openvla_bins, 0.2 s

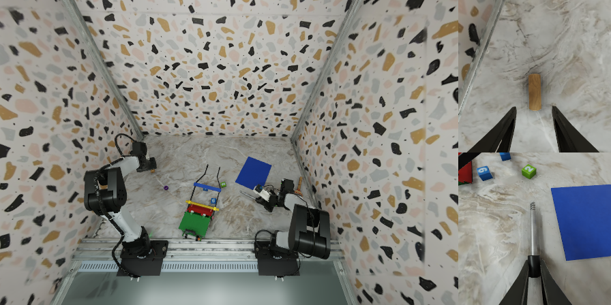R 165 266 889, -61 20 77, 50 -66 57, 17. L -478 84 968, -19 20 96, 94 -23 24, 54. Camera 872, 4 -64 -76

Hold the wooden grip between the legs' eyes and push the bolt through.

124 111 127 118 118 126 0 128 128 128 128 128 128 148
